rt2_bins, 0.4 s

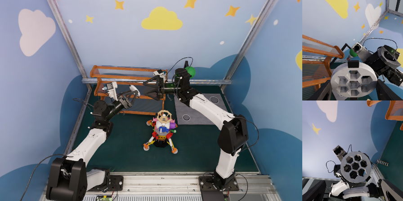R 365 86 368, 0 100 -7, 20 -7 -98, 89. L 352 153 355, 70 -69 18, -62 -46 63, 69. Camera -138 74 882, 64 -2 -77, 0 -100 2

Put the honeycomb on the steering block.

0 128 128 128 128 128 128 8 128 128 128 128 128 128 100
